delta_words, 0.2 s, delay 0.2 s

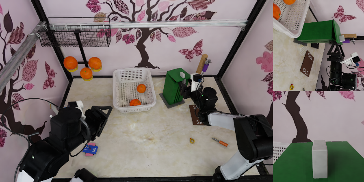R 265 637 613, -35 0 94, 94 0 35, 59. L -115 505 318, 47 41 78, 40 -89 23, 59. Camera 873, 0 76 65, 100 1 0

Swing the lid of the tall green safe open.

R left 3 up 3 away 7 tipaway 0 open 1 L tipaway 0 open 1
